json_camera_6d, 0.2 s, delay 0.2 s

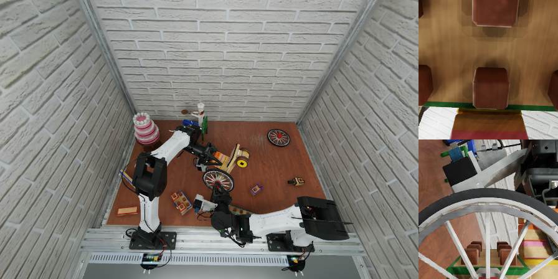R 30 204 743, -20 -70 69, 27 -71 -65, 28. L 52 96 766, 90 43 -9, 34 -55 76, 31. Camera 889, 1 -62 -79
{"right": {"position": [0.030, 0.204, 0.743], "rotation": [-0.941, -0.059, -0.334, 0.274, -0.712, -0.646], "gripper": 0.028}, "left": {"position": [0.052, 0.096, 0.766], "rotation": [-0.277, 0.715, 0.641, 0.344, -0.550, 0.761], "gripper": 0.031}}

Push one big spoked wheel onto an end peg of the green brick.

{"right": {"position": [0.060, 0.197, 0.761], "rotation": [-0.966, -0.102, -0.237, 0.246, -0.648, -0.721], "gripper": 0.000}, "left": {"position": [0.048, 0.111, 0.740], "rotation": [-0.301, 0.760, 0.576, 0.342, -0.477, 0.809], "gripper": 0.000}}
